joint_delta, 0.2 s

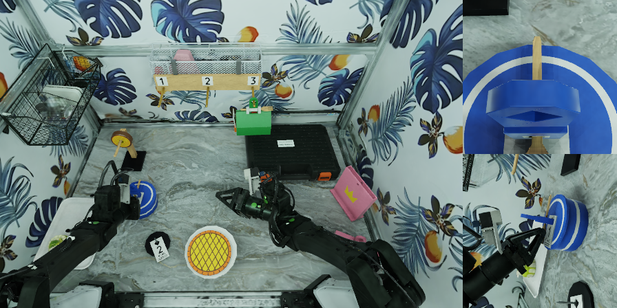R joints 33 73 29 29 -30 63, 270 -34 187, 42 88 -23, 18 -33 -93, 47. L joints 1 66 25 0 -3 -1, 317 285 87, 74 -2 -67, -3 -100 -1, 20. Camera -127 -58 898, 63 0 -78, -1 -100 0

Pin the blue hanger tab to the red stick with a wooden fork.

R500500500500500500501 L500500501497500500488
